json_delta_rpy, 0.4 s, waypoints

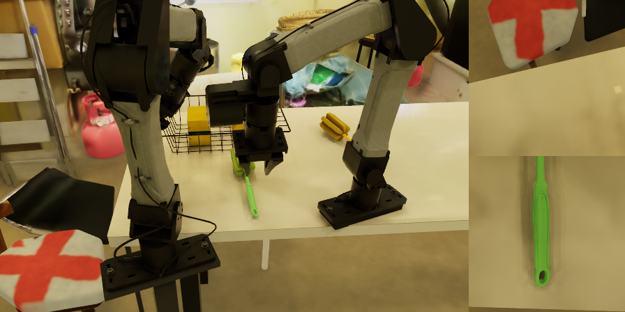R 84 -4 115, 21 -7 -97, -26 -97 2, 40. L 248 181 175, 26 47 -85, 87 -50 -2, 77. Camera -505 286 557, 79 -32 -53, -37 -93 0

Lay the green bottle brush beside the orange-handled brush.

{"right": {"position": {"x": 6.6, "y": -2.1, "z": 0.9}, "rotation": {"roll": -0.6, "pitch": -1.8, "yaw": 0.8}}, "left": {"position": {"x": 0.2, "y": 0.2, "z": 0.9}, "rotation": {"roll": -0.1, "pitch": 0.3, "yaw": 0.0}, "grip": 0.85}}
